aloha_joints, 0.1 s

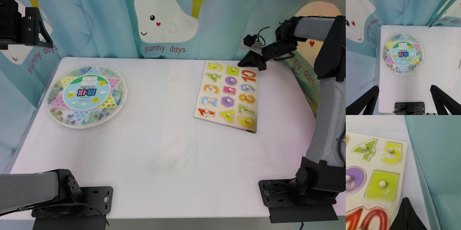R joints -9 143 115 -56 -45 -91, 507 -270 14, 18 70 -69, 98 -16 10, 0. L joints 12 76 98 -85 8 10, 272 345 302, 46 -3 -89, -1 -100 2, 92. Camera -59 55 546, 52 -4 -86, -4 -100 2
[0.204, 1.321, 1.712, -1.477, 0.134, 0.177, 1.00, -0.164, 2.501, 2.007, -0.984, -0.789, -1.594, 0.00]

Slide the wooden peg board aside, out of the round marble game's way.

[0.204, 1.321, 1.712, -1.477, 0.134, 0.177, 1.00, -0.152, 2.472, 1.917, -0.949, -0.784, -1.565, 0.00]
